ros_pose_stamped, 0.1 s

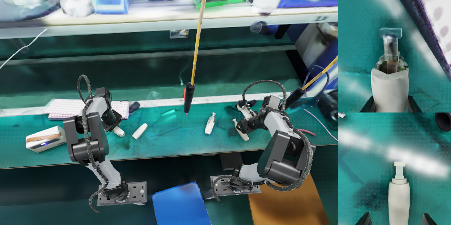R 264 -342 61, 32 11 -94, 32 -95 0, 58. L 309 299 35, -2 0 -100, 76 -65 -2, 35. Camera -87 49 895, 47 -3 -88, -7 -100 0
right_pose: {position: {x: 0.2638, y: -0.3416, z: 0.0610}, orientation: {x: -0.972, y: -0.159, z: -0.170, w: 0.029}}
right_gripper: {position: 0.0578}
left_pose: {position: {x: 0.3089, y: 0.2990, z: 0.0351}, orientation: {x: -0.909, y: -0.416, z: 0.011, w: 0.006}}
left_gripper: {position: 0.0350}

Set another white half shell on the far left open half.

right_pose: {position: {x: 0.2638, y: -0.3416, z: 0.0610}, orientation: {x: -0.972, y: -0.159, z: -0.171, w: 0.030}}
right_gripper: {position: 0.0584}
left_gripper: {position: 0.0576}
